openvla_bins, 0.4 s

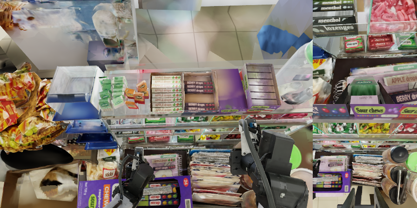R 246 147 670, -1 -9 100, 100 -4 1, 27. L -68 250 967, 5 -36 93, 100 3 -4, 37. Camera 1132, -1 -41 -91

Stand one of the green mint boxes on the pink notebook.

128 128 128 128 128 128 74 128 130 133 128 128 128 92
